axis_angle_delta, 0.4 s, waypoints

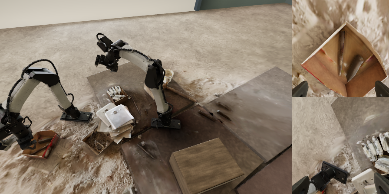R 210 115 294, 25 55 -80, 19 -83 -52, 94. L -243 460 86, -8 8 -99, 67 74 0, 93. Camera -529 -233 887, 65 6 -75, 10 -99 0

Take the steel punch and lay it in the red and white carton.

right position: 0.0 0.0 0.1; rotation: -0.25 0.04 -0.97 0.7; gripper: 9.4
left position: 0.3 -0.1 1.3; rotation: 0.31 0.67 0.68 0.7; gripper: 9.4
